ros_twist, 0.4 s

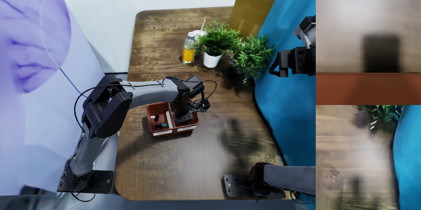R 277 -355 322, 49 0 -87, 1 -100 0, 91. L 271 -79 26, 4 -22 -97, -98 -21 1, 43. Camera -73 4 667, 55 5 -84, 3 -100 -4

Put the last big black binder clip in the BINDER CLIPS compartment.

right_twist: {linear: {x: 0.000, y: 0.000, z: 0.000}, angular: {x: 0.00, y: 0.00, z: 0.00}}
right_gripper: {position: 0.092}
left_twist: {linear: {x: 0.000, y: 0.002, z: -0.006}, angular: {x: 0.00, y: 0.00, z: 0.00}}
left_gripper: {position: 0.044}
